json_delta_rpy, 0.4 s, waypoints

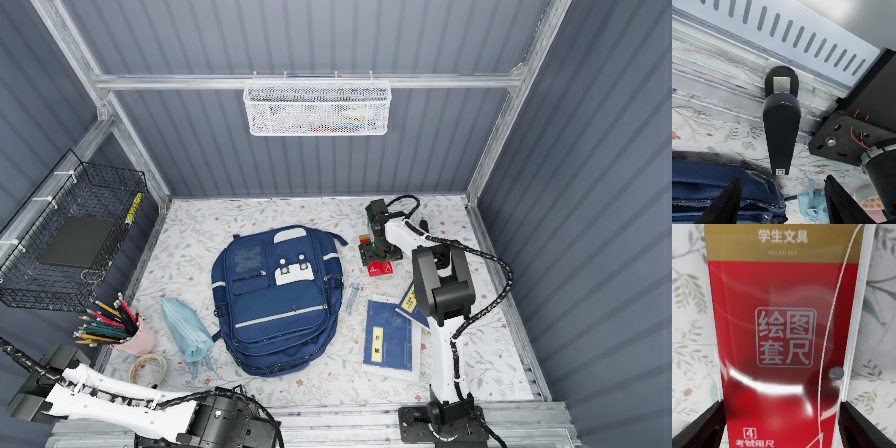R 445 -192 33, 20 3 -98, 18 -98 1, 76. L 1 154 92, 19 9 -98, -40 92 1, 59. Camera -114 -67 903, 63 0 -78, -1 -100 -1

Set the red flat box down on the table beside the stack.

{"right": {"position": {"x": -8.6, "y": 0.4, "z": -15.5}, "rotation": {"roll": 0.0, "pitch": 2.5, "yaw": 0.2}, "grip": 0.38}, "left": {"position": {"x": 0.1, "y": 0.2, "z": 0.0}}}
